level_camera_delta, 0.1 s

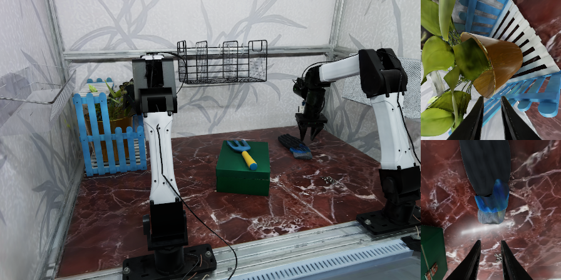R 373 435 1009, 0 99 10, 100 0 1, 31. L -291 314 964, -66 68 33, 57 73 -36, 31. Camera 530, 0 40 91, 100 0 0

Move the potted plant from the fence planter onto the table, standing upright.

R500500500500500500499 L499513504496502498499
